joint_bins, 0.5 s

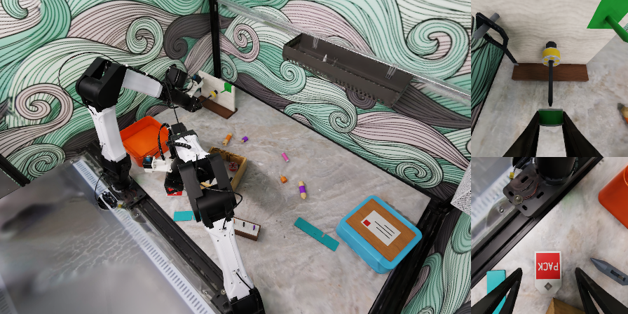R joints 67 130 103 -51 -26 -65, 121 168 55, -32 34 -88, 71 70 1, 80. L joints 14 102 56 -1 5 5, 443 393 84, 69 7 -72, 11 -99 1, 34. Camera -96 -360 821, 46 44 -77, 69 -72 0

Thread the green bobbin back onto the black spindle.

128 132 125 136 128 128 215 128 130 129 129 129 128 77
